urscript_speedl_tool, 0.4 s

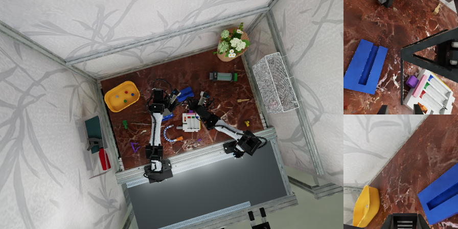R 120 1225 172, -53 42 74, 63 78 1, 25. L 40 1201 145, 74 64 20, 55 -40 -73, 25. Camera 1378, 0 100 5, 100 0 0

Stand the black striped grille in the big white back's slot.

speedl(in_tool([0.000, 0.000, 0.002, -0.01, 0.00, 0.01]), a=5) # right
rq_move(197) # right
speedl(in_tool([0.000, 0.000, 0.000, 0.00, 0.00, 0.01]), a=5) # left
rq_move(184) # left
